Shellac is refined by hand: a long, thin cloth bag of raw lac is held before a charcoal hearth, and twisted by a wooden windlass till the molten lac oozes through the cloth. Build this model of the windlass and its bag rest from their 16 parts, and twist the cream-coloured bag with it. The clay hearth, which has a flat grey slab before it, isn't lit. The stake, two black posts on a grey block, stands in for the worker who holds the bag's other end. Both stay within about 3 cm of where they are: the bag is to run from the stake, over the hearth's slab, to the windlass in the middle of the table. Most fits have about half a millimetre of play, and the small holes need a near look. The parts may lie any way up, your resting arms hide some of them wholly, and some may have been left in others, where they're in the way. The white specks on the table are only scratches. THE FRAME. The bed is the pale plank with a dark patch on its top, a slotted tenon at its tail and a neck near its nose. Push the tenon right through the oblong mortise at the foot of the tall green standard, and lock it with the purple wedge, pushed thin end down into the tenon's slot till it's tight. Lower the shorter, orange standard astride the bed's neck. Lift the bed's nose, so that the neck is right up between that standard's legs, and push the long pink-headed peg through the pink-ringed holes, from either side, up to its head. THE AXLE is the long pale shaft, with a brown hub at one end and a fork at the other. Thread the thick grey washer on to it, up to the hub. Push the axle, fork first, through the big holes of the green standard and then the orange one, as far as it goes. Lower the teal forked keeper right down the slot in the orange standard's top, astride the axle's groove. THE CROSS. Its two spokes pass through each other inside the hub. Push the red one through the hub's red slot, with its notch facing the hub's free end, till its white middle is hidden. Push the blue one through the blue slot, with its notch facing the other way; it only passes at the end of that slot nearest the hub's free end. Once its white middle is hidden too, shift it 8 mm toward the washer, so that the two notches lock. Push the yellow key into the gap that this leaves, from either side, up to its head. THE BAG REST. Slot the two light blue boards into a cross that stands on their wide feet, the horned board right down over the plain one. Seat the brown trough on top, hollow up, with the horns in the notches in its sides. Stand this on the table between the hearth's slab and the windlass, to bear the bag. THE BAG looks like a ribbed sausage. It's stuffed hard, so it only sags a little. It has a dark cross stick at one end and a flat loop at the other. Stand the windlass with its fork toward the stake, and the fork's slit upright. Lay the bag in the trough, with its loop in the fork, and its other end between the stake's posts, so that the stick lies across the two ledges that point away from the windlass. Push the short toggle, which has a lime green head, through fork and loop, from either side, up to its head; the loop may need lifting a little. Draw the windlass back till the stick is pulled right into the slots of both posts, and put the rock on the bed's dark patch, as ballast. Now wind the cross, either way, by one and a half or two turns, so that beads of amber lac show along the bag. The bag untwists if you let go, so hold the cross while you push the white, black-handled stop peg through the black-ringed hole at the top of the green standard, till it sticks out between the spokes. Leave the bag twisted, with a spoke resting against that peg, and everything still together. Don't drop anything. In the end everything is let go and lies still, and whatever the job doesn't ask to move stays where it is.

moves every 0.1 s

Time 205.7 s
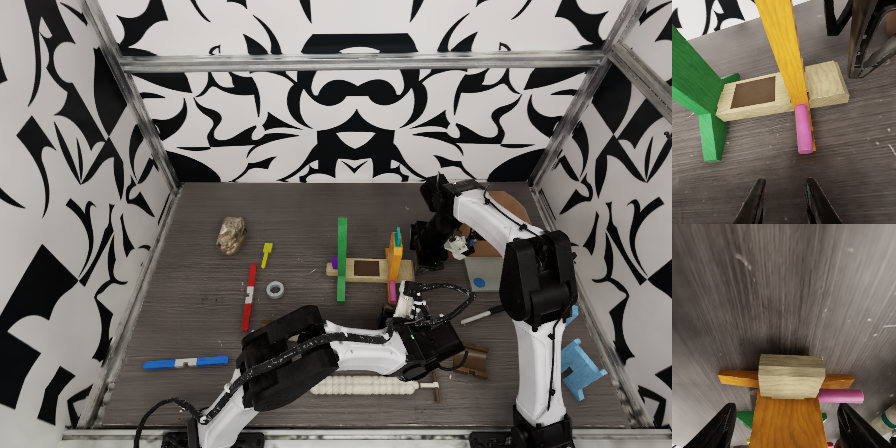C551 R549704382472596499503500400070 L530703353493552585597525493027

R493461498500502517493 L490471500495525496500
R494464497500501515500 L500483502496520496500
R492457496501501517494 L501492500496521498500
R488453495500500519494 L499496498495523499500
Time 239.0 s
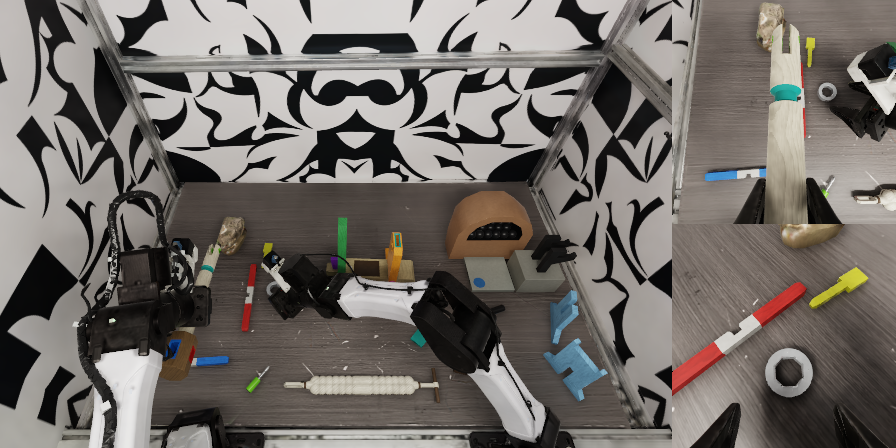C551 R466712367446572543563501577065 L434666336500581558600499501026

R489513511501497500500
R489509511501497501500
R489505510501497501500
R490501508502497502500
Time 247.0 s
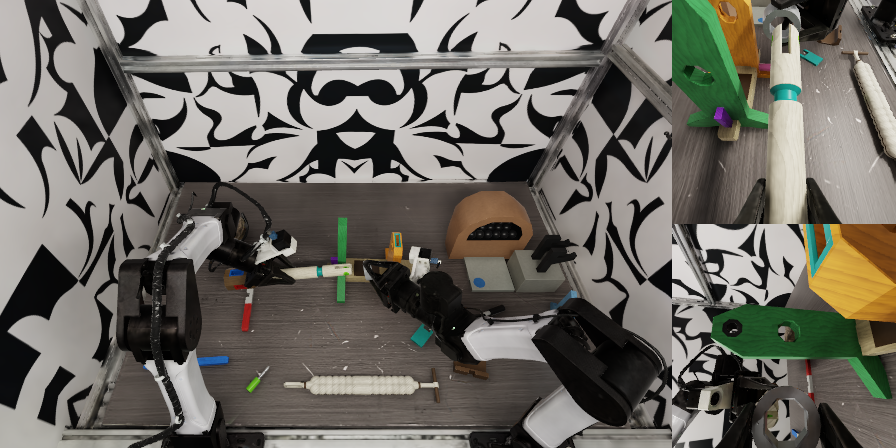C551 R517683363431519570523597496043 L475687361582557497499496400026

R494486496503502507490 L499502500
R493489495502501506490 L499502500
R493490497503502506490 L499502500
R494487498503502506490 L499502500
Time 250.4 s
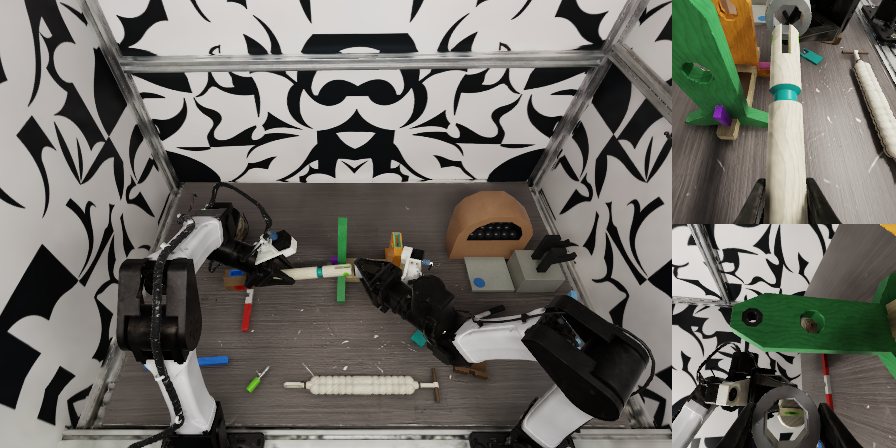C551 R512679362430511570516599500043 L475688361582557497499495400026

R495507502
R495508503
R495508503
R495509503
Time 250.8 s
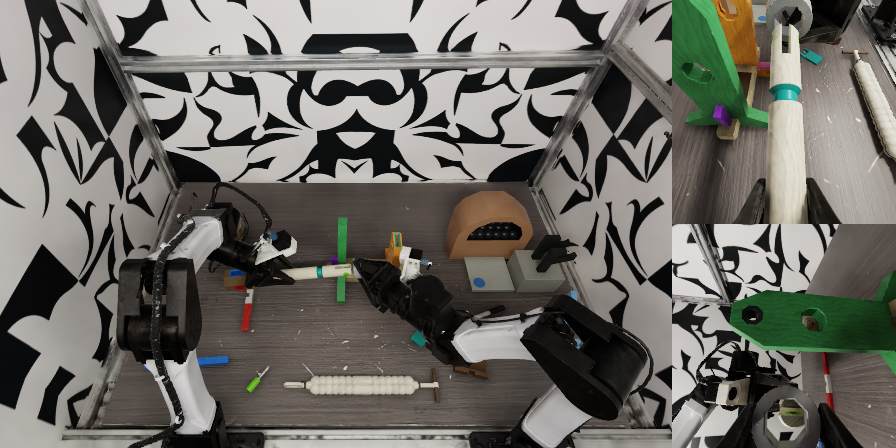C551 R511679362429511570516599500043 L475688361582557497499495400026

R496508503
R496508503
R496507503
R495507503
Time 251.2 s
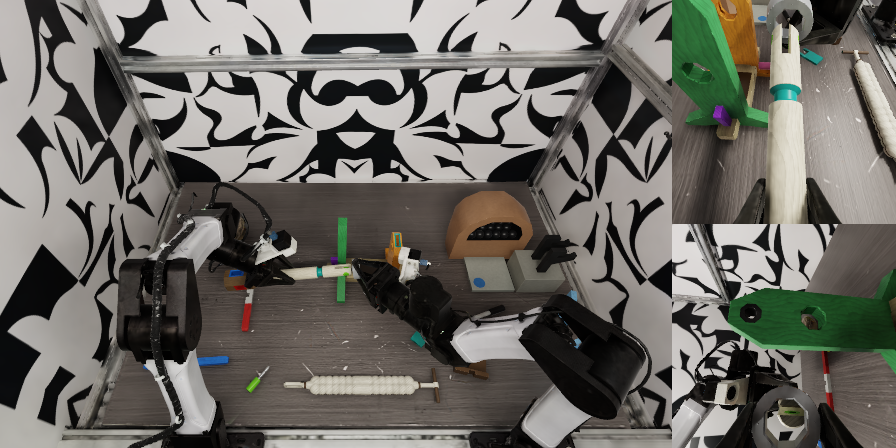C551 R510680362429512570516599500043 L475688361582557497499495400026

R494507503
R492508504
R491508504
R490509504
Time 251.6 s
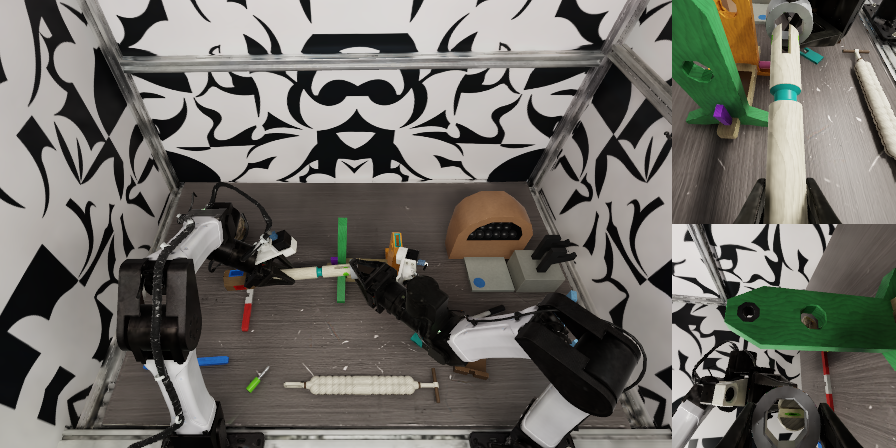C551 R509680362430512570516599499043 L475688361582558497500495400026

R488508503
R490507502 L501499499
R491505501 L503498498
R492504500 L504497498
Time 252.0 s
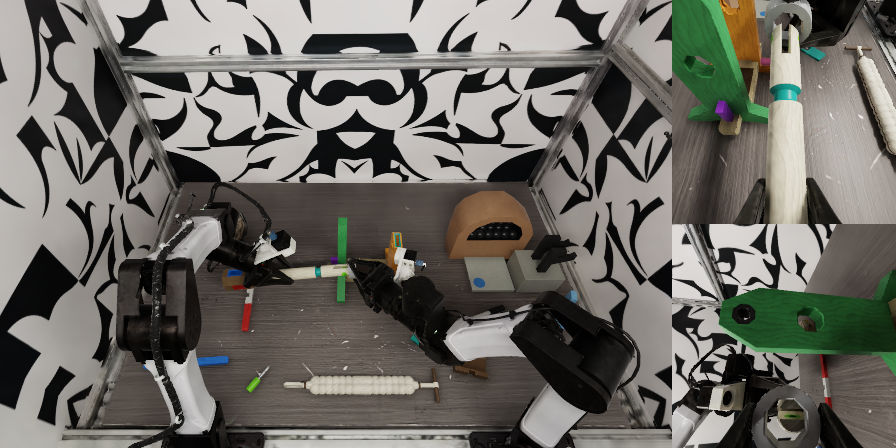C551 R509681363431513572517599499043 L474688361581559497500495400026

R492504500 L504497498
R492504500 L504497498
R492504500 L503498498
R492504499 L503497498
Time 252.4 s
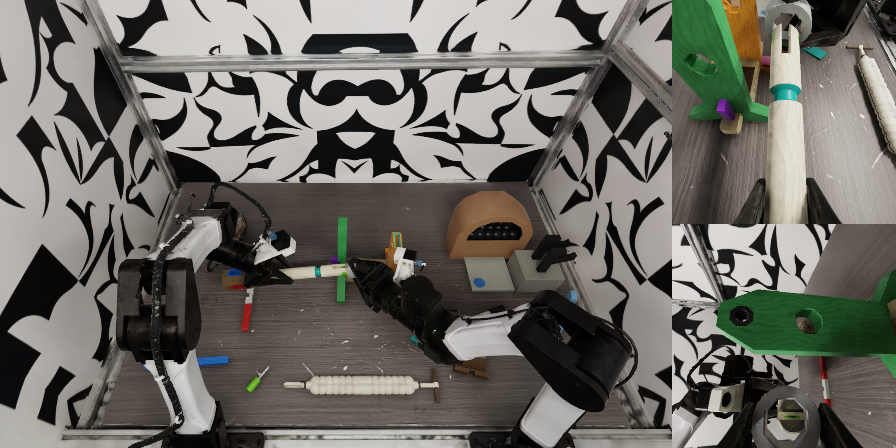C551 R508681364432513572517599498043 L474688362581559498501496400026

R493503498 L504497497
R494501497 L505496496500502497490
R495500497 L505496496500502497490
R496500497 L506496496500502497490
R495500497 L506496497500502497490
R495500497 L505496497500502497490
R495500497 L506496496500502497490
R496500497 L506495496500502497490
R496499497 L506495496500502497490
R496499497 L505495497500502497490
R495499497 L506495496500502497490
R499499498 L506495496500502497490
R502499499500499501490 L505495497500502497490
R505498499 L505495497500502497490
R508497498 L505495496500502497490
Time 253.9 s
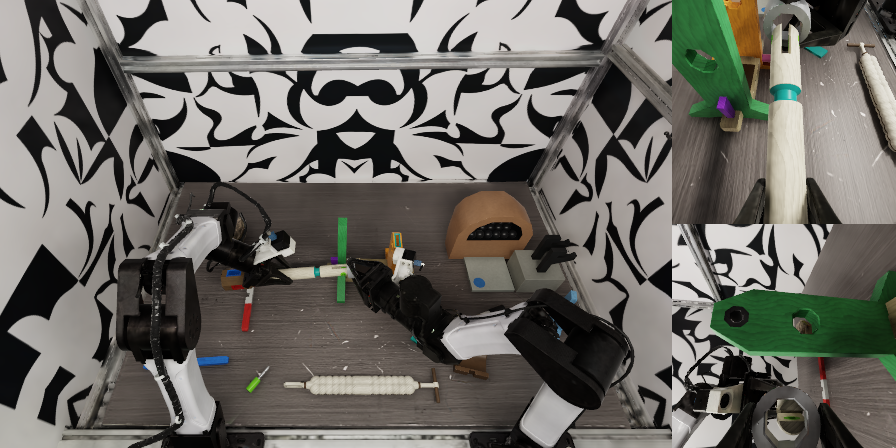C551 R508682364432513572517598498043 L474689362580560498501495400026

R511497498 L505495497500502497490
R513497498 L505495497500501497490
R516496498 L505495497
R518495499 L502498499
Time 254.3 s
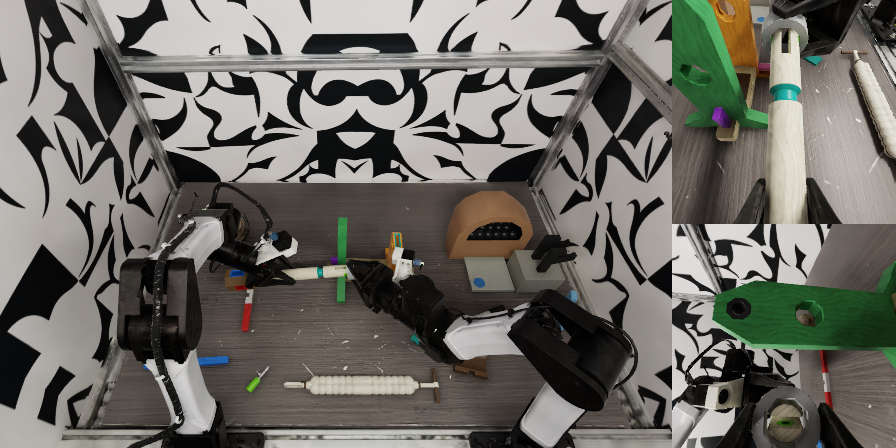C551 R507681362428513568516599499043 L476687361583556496498495400026

R519498501 L498500501
R520501504500504499490 L493503503500498503490
R519502505500505498490 L492503503500498503490
R520502505500505498490 L492503503501498503490
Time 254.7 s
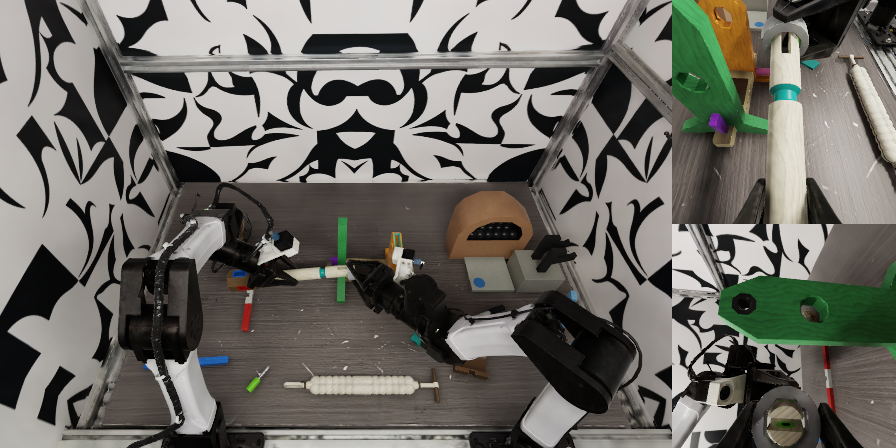C551 R507681362427512567515599499043 L477687360583555495497495400026

R520502505500506498490 L493503503501498503490
R520502505500506498490 L494503502501499503490
R518502506500505498490 L494503503501499503490
R515502507500505499490 L492503504501498503490
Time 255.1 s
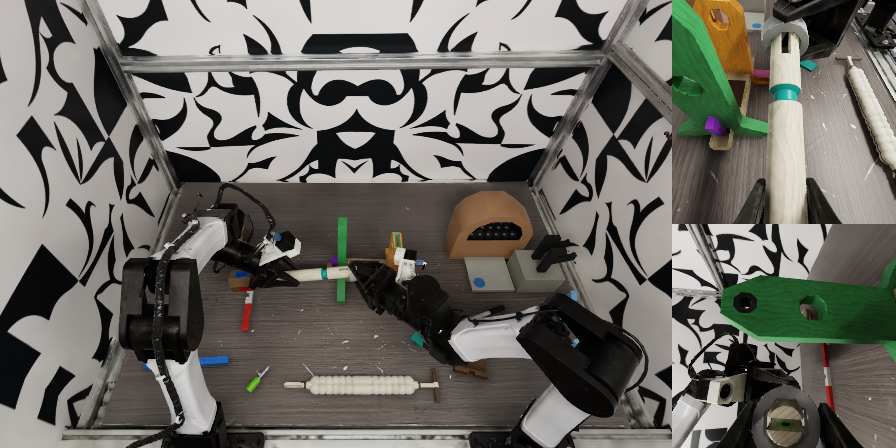C551 R508680361426513567516599499043 L478687360583555494497494400026

R514503507500505499490 L491503504501498503490
R514503507501506499490 L491503505502498503490
R514502507501506499490 L491503505502498503490
R514502507500506499490 L491503505502498503490
R514502508501506499490 L491503505502498503490
R514503508501506499490 L491503505502498503490
R514502507500505499490 L491503505502498503490
R514502507500505499490 L491503505502498503490
R514503507500506499490 L491503505502498503490
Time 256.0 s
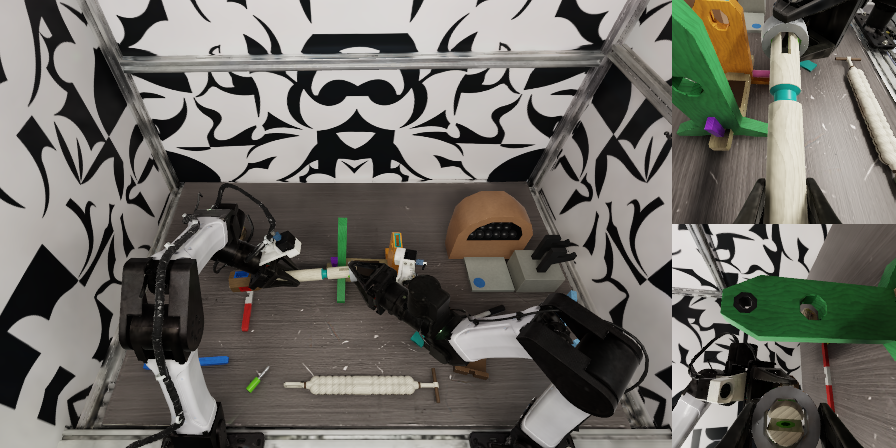C551 R509680361426512566516599499043 L478687359583555494497494400026

R514503507500506499490 L491503505502498503490
R513503507500506499490 L491503505502498503490
R511503506500506499490 L491503505502498503490
R509503505500505499490 L491503505502498503490
R506504505501506499490 L491503505502498503490
R503504505501506499490 L491503505502498503490
R503504505501506499490 L491503505502498503490
R501505505501506499490 L491503505502498503490
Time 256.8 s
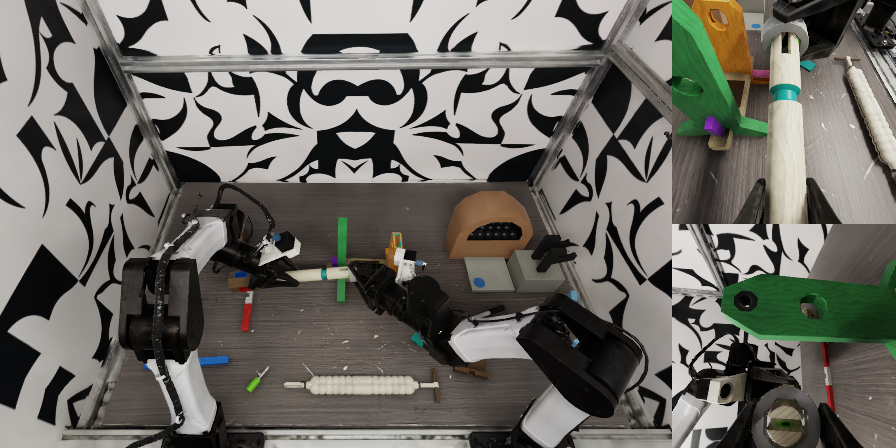C551 R508680360426512567515599499043 L478687359583555494496494400026

R499505505501506499490 L492503505501498503490
R499505506500506499490 L493503505501498503490
R497505506500506499490 L495503505501498503490
R496505505500506499490 L496502505501498503490
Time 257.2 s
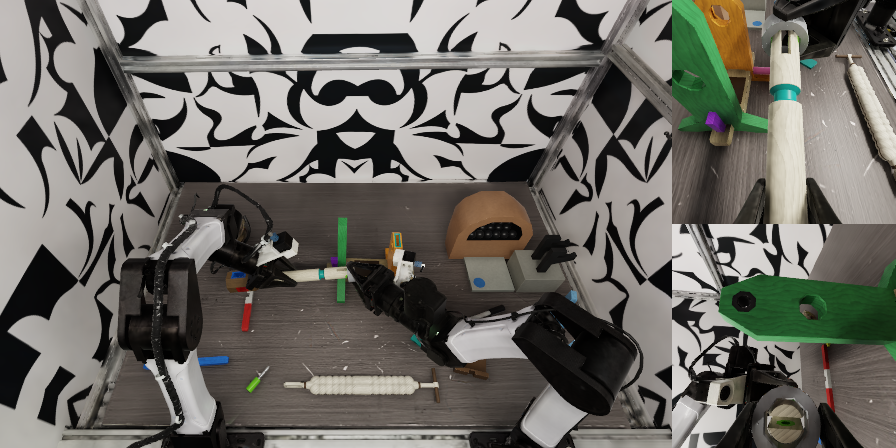C551 R508681361429512569516599499043 L475688360583556495498494400026

R495505505500505499490 L497502505
R493502502 L506499500
R492500500 L512496496501504498490
R491499499 L512495495500504497490
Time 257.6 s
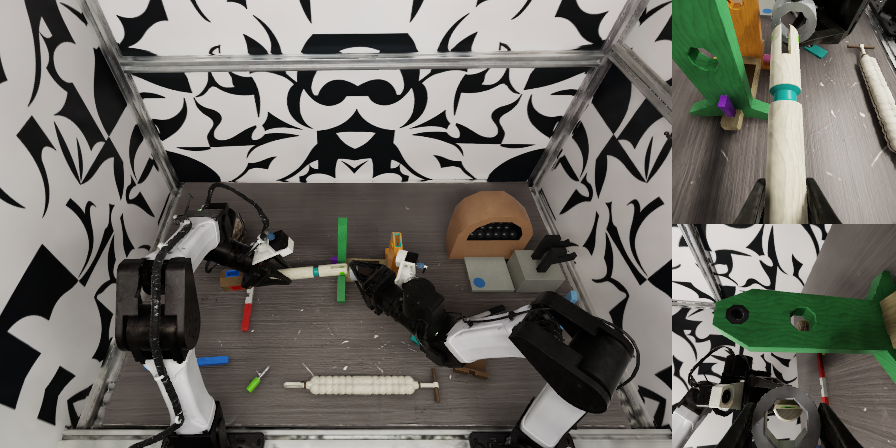C551 R509682363432514572517599498043 L473689362581559498501495400026

R490499499 L509495496500503497490
R490498499 L505495498
R492498499 L503496498
R494498498 L503495499
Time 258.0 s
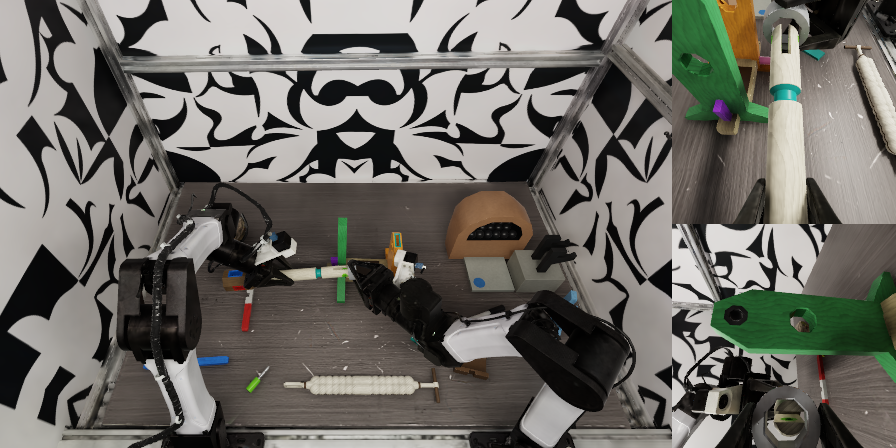C551 R508682363433514573517598498043 L475689361581559497500495400026

R494498497 L503496499
R496498498 L502497500
R498498499 L502498501
hold
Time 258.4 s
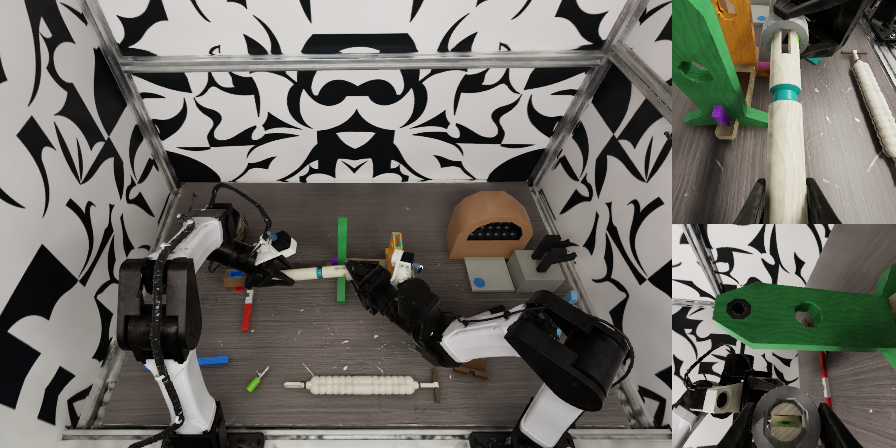C551 R507682362432513572517599498043 L475688361582557496499495400026

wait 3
R500501500
R499502500
R496502500500499501490
R494502500
R491502500
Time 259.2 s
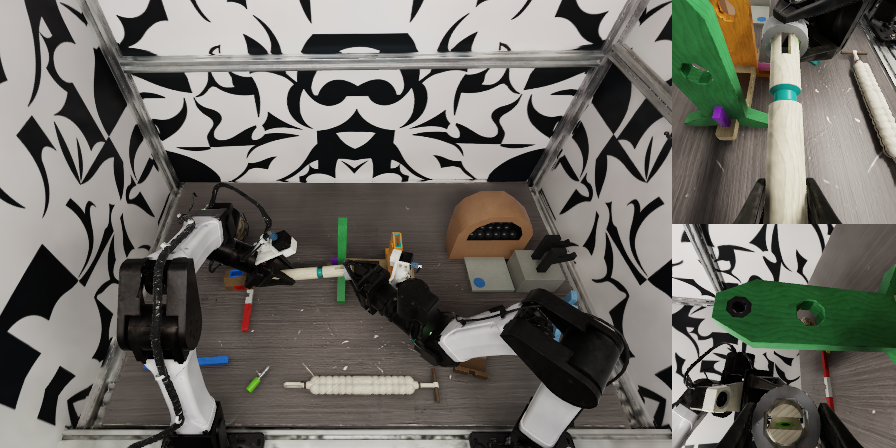C551 R506682363431511572516599499043 L475687361582557496499495400026

R489503500
R487503500
R487504500
R487504501
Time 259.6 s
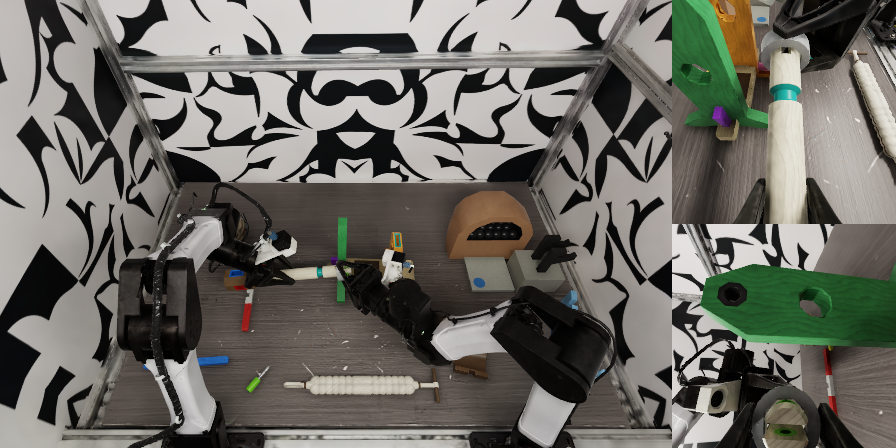C551 R502682363430511571515599499043 L475687361582557496499495400026

R487504501
R486504500
R487504500499502500490
R487504500
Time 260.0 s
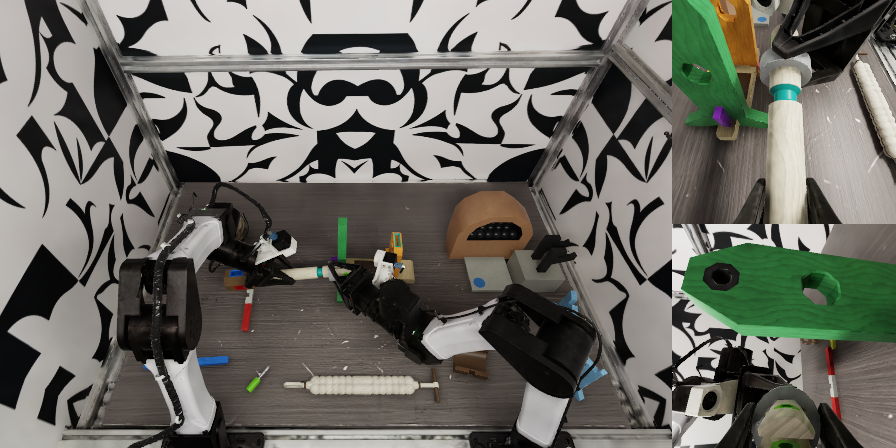C551 R497683363430511571515599499043 L475687361582557496499495400026

R487504500
R489504500495502500490
R491504500492502500490
R492504500490502500490
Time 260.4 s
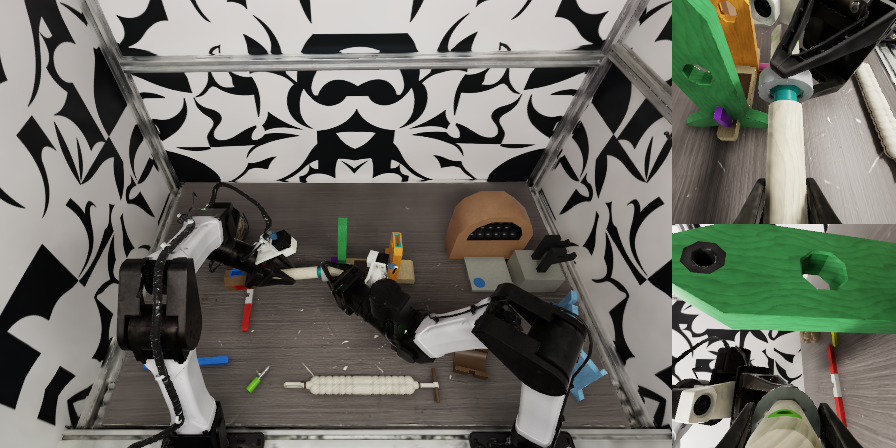C551 R493684363430513571514599496043 L475687361582557496499495400026

R493504500488503499490
R494504499487503499490
R495504499487504499490
R497504499486504499490
